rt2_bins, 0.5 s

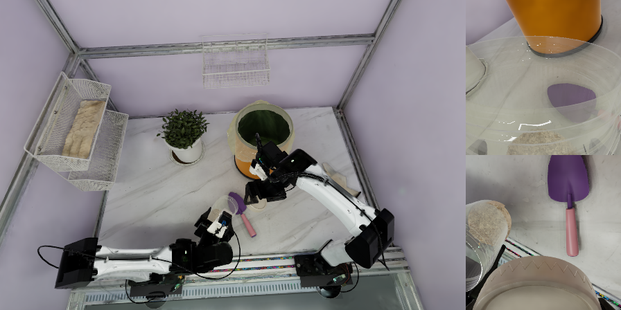R 191 -67 199, -14 46 -88, 22 -85 -48, 79. L 158 64 147, 86 -29 -41, -44 -83 -34, 77. Camera -90 11 983, 51 -1 -86, -5 -100 -2

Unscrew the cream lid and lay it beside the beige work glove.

0 126 88 126 109 124 118 155 151 132 178 129 128 126 160
